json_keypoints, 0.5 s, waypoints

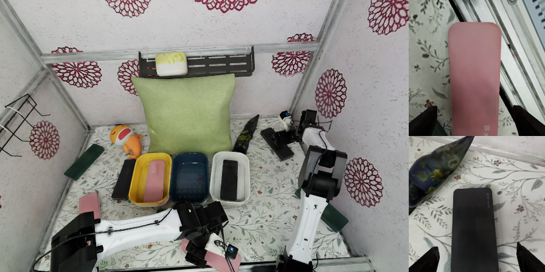R 560 -452 67, 61 21 -76, 31 -95 -2, 85. L 92 -65 66, -15 -24 -96, -87 50 1, 86. Camera -60 -60 832, 65 -2 -76, -6 -100 -3
{"right": {"points": [487.4, -477.6, 158.4, 544.3, -402.2, 67.8, 576.6, -502.0, 65.7]}, "left": {"points": [110.4, -35.7, 180.6, 46.1, -38.4, 66.3, 137.6, -91.3, 65.0]}}

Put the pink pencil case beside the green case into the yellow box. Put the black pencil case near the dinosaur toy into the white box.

{"right": {"points": [486.1, -475.5, 139.9, 543.4, -399.4, 49.7, 578.8, -499.5, 50.2]}, "left": {"points": [112.2, -39.8, 135.2, 48.3, -45.1, 20.7, 140.6, -97.5, 20.8]}}
